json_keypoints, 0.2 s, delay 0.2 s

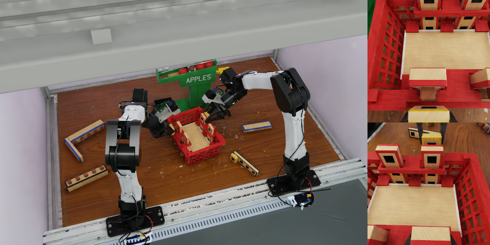R 322 -51 112, -15 84 -51, 98 18 0, 31. L 294 109 120, 13 -69 -71, -98 -19 0, 30. Camera -598 311 1164, 65 -19 -74, -27 -96 1
{"right": {"points": [340.7, -152.4, 173.8, 297.4, -55.6, 112.1, 347.5, -46.7, 111.9]}, "left": {"points": [277.8, 192.3, 205.3, 268.9, 104.4, 120.2, 318.5, 113.7, 120.3]}}

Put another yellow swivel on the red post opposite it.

{"right": {"points": [341.0, -152.3, 173.8, 312.7, -52.9, 112.1, 332.3, -49.3, 112.0]}, "left": {"points": [281.3, 185.6, 203.7, 272.0, 97.4, 119.4, 319.3, 105.5, 119.4]}}
